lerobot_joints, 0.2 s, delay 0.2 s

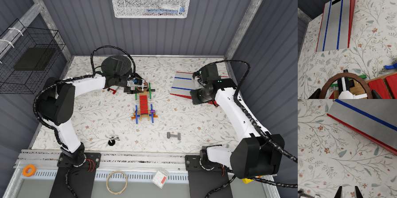R joints 9 67 57 -55 -3 -6, 268 -257 154, 41 11 -91, 25 -97 0, 16. L joints -24 103 67 -9 44 70, 361 13 134, 18 -84 -52, -86 12 -49, 62. Camera -189 -47 818, 56 3 -83, 3 -100 -1
{"right_j1.pos": 8.5, "right_j2.pos": 67.1, "right_j3.pos": 57.2, "right_j4.pos": -54.8, "right_j5.pos": -2.7, "right_j6.pos": -5.5, "right_grip.pos": 17, "left_j1.pos": -24.4, "left_j2.pos": 103.1, "left_j3.pos": 66.9, "left_j4.pos": -9.4, "left_j5.pos": 44.0, "left_j6.pos": 70.1, "left_grip.pos": 67}

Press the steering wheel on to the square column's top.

{"right_j1.pos": 8.5, "right_j2.pos": 67.1, "right_j3.pos": 57.2, "right_j4.pos": -54.8, "right_j5.pos": -2.7, "right_j6.pos": -5.5, "right_grip.pos": 16, "left_j1.pos": -24.4, "left_j2.pos": 103.0, "left_j3.pos": 66.8, "left_j4.pos": -9.7, "left_j5.pos": 44.1, "left_j6.pos": 69.8, "left_grip.pos": 91}
